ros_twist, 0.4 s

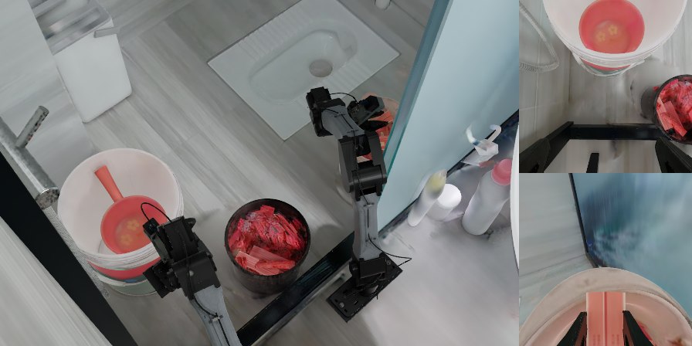R 282 -545 348, -43 -88 -21, -89 45 -7, 32. L 273 167 506, 48 1 -87, 1 -100 0, 92. Camera -224 349 1874, 35 -31 -89, -66 -75 0

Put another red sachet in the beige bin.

right_twist: {linear: {x: 0.003, y: -0.011, z: -0.052}, angular: {x: 0.20, y: -0.12, z: -0.06}}
right_gripper: {position: 0.021}
left_twist: {linear: {x: 0.000, y: 0.000, z: 0.000}, angular: {x: 0.00, y: 0.00, z: 0.00}}
left_gripper: {position: 0.092}
